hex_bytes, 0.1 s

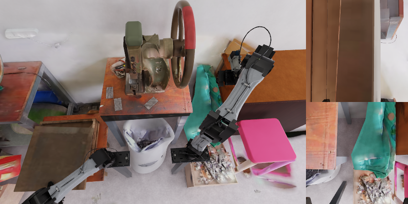R 355 605 466, -3 88 47, 100 1 5, 92. L -586 1056 44, -55 21 80, -3 -97 24, 51. Camera 919, 0 87 50, 100 0 0

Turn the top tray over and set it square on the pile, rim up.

8008008008008008000007FA8058007F48017E6742
